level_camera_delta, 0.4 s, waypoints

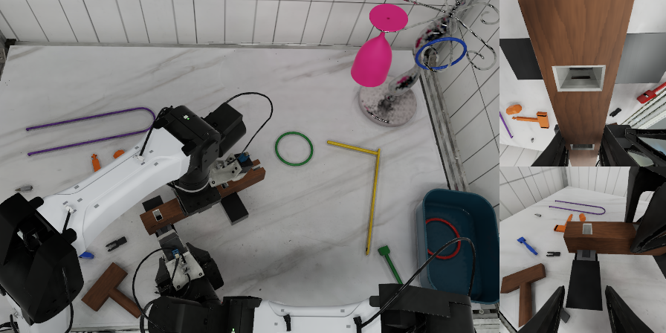R -88 743 162, -43 52 74, 86 1 50, 53. L -62 727 266, -5 100 -3, 48 0 -88, 32. Camera 849, 6 90 42, 100 -6 0

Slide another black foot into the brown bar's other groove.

R512505482502500496501 L498499501501500500488
